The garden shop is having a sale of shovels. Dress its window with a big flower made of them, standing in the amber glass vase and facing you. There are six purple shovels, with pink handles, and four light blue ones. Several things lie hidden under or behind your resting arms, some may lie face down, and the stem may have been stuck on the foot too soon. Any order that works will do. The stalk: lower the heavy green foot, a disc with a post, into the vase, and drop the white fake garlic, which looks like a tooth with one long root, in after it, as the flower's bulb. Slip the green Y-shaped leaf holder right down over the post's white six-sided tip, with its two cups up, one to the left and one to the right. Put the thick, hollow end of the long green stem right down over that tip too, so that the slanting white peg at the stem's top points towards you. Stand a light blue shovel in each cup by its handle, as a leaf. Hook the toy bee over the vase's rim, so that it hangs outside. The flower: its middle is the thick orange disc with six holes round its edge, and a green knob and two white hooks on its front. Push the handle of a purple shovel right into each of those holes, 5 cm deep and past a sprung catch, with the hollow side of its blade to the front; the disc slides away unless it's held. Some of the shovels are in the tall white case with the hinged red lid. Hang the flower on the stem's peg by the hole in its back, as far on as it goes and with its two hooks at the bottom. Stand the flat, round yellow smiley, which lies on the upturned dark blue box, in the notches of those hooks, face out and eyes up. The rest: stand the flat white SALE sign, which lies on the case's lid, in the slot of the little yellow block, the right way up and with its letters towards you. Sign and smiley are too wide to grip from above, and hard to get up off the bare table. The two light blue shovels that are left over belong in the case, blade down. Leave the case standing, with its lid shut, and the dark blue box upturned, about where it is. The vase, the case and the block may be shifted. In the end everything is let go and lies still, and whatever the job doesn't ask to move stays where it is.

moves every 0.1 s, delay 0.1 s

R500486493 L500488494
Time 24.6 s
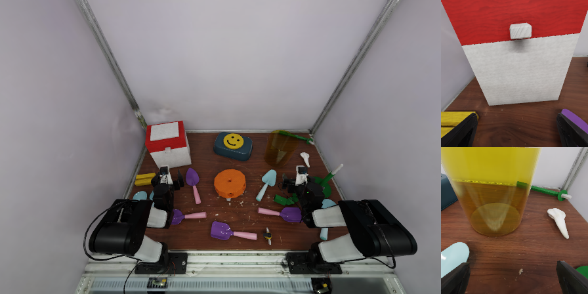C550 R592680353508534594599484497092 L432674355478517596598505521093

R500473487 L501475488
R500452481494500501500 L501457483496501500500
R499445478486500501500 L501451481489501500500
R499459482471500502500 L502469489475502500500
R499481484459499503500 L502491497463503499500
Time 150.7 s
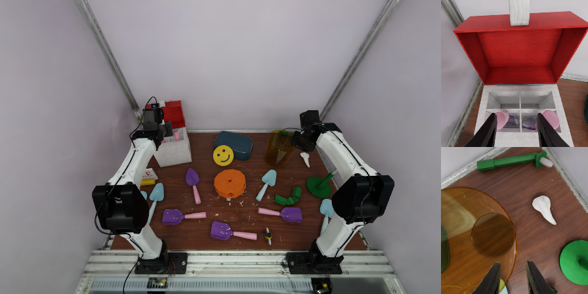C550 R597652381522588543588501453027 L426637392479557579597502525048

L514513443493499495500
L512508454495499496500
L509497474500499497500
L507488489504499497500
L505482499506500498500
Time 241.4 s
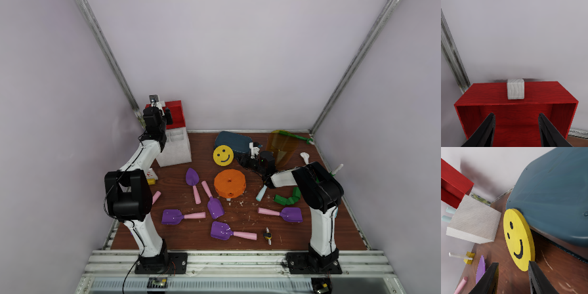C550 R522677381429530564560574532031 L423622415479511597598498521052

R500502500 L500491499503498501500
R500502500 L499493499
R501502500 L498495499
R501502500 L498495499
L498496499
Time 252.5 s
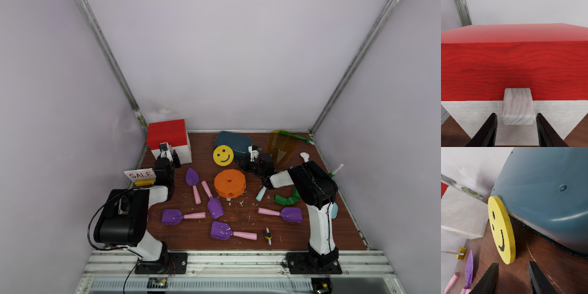C550 R523686381429536560562572530031 L431662377478517596597498522047

R491493508503496501500 L504465483511500502500
R492493506503497501500 L502467487511499502500
R493494504502497500500 L502469489510499502500
R495495503 L502471491510499502500
R496494503 L501472491510500501500
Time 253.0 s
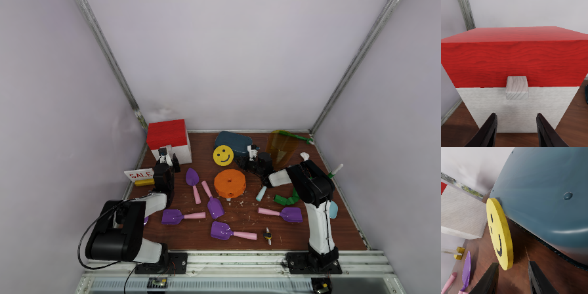C550 R522687382428535560562572532031 L432660370478516596598498522047

R496493503 L501472491510500501500
R495493503 L501472491510500501500
R496494502 L502471493510500501500
R498497501 L501471496510500502500
L501472499510499502500
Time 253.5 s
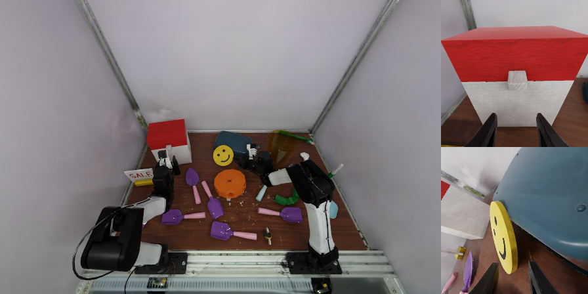C550 R521685383427534560561571534031 L433660367479516596598498522047

L500473500510499501500
L500473500510499501500
L500473500510500501500
L500474500509500501500
L500478500508500501500
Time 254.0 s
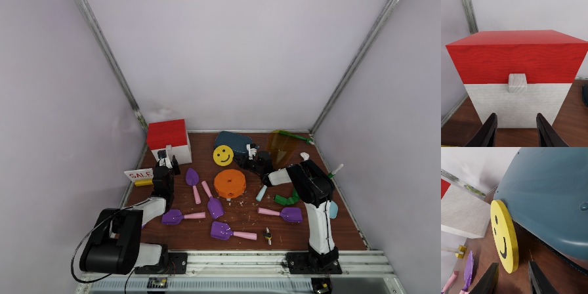C550 R521685383427534559561571535031 L433657367478513597597498522047

L500486501506500501500
L500493501503500501500
L500498501
hold
hold
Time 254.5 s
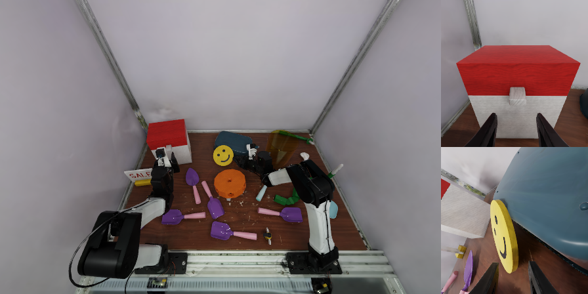C550 R521685383427534559561571535031 L433652367478506597597497522047

L501502501
L501502501
L500502501
hold
hold
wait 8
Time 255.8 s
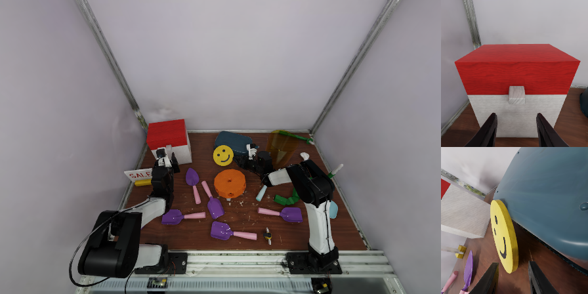C550 R521685383427534559561571535031 L433653367478507597597497522048

hold
hold
R496501503
R492502507
R490503509
R490505507
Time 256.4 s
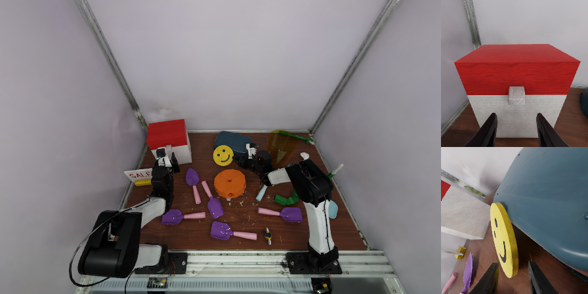C550 R520685385427533559561571535031 L433653367478507597597497522048

R490506504
R491507503
R492506504
R493506504
R494505504
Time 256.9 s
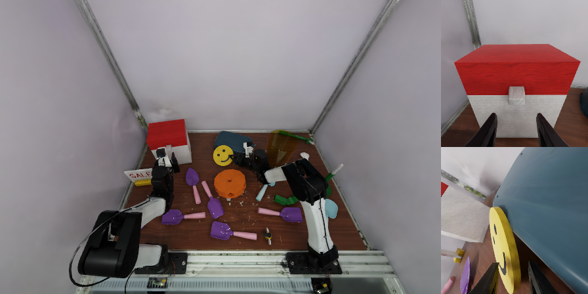C550 R517686388426533559561571536031 L433653367478507597597497522048

R496505501
R497505500
R498504499
R498504499
R499504498
R498503498
R499503499
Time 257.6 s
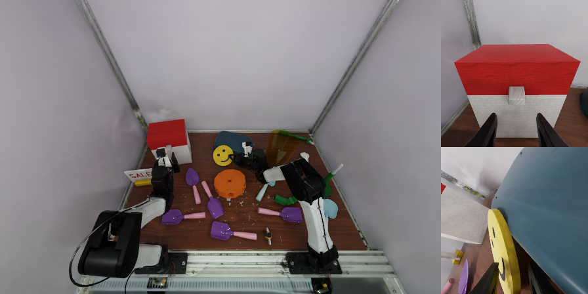C550 R516687389427533559561571536031 L433653367478507597597497522048

R499503499
hold
hold
hold
hold
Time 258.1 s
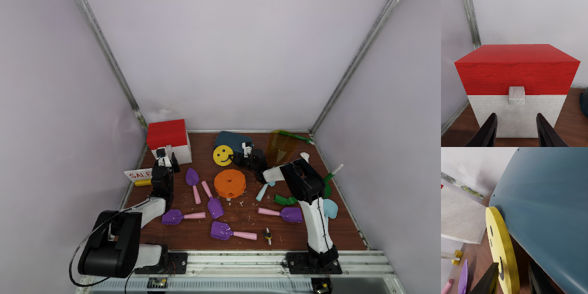C550 R515688388427534559561571534031 L433653367478507597597497522048

hold
R500499500500500501488
R499498499501500501488
R498496498501500501491
R497494497
R496491496
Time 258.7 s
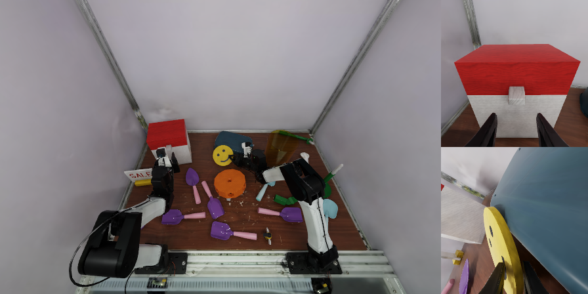C550 R515687388427534559561572534017 L433653367478507597597497522048

R496489495
R495484493
R495480492
R495476491501501500493
R496472491501501501493
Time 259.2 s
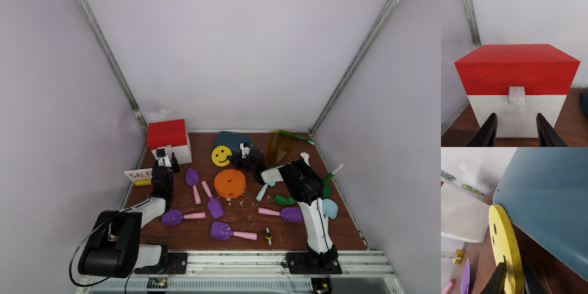C550 R512688387427535559561572534016 L433653367478507597597497522048

R498475493501501501486
R502483495500501500490
R506492497499502499493
R506493497499502499494
R507492497500502499494
